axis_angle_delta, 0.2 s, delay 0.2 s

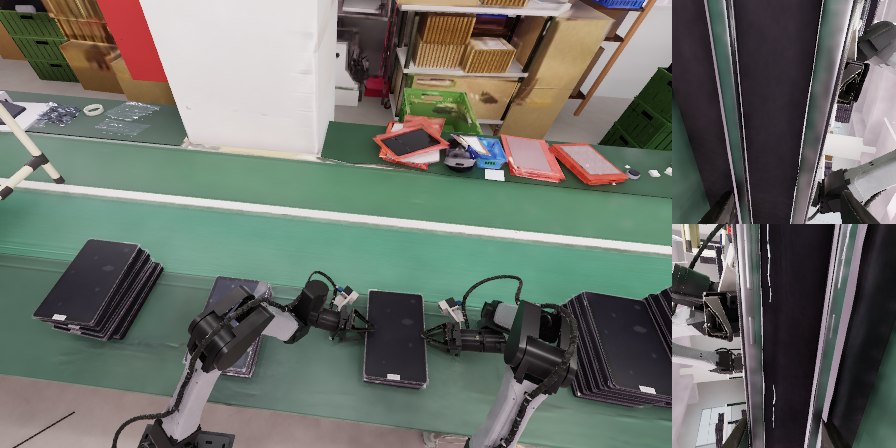R 306 -255 53, 6 96 -27, 9 -28 -96, 42. L 305 -91 52, -9 -96 -25, -1 -25 97, 62. Camera -42 -14 890, 66 4 -75, 10 -99 3

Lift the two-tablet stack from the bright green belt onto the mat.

right position: -1.5 0.5 0.3; rotation: 0.30 0.96 0.00 8.7; gripper: 5.6
left position: 1.0 0.4 -0.5; rotation: 0.36 -0.18 0.91 2.6; gripper: 6.2
